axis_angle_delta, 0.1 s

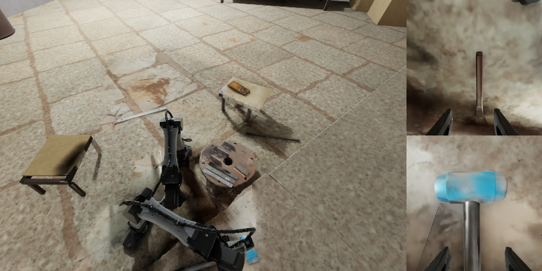R 445 -218 180, 40 28 -87, 58 -81 1, 61. L 127 -66 67, 2 -1 -100, -88 48 -3, 47. Camera 404 -410 1038, -24 62 -74, 93 36 0

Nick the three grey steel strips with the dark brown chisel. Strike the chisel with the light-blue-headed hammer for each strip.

right position: -0.1 0.2 -0.2; rotation: 0.51 0.43 0.75 0.6; gripper: 6.0
left position: -0.4 0.5 -0.2; rotation: 0.60 0.75 -0.27 1.6; gripper: 4.6
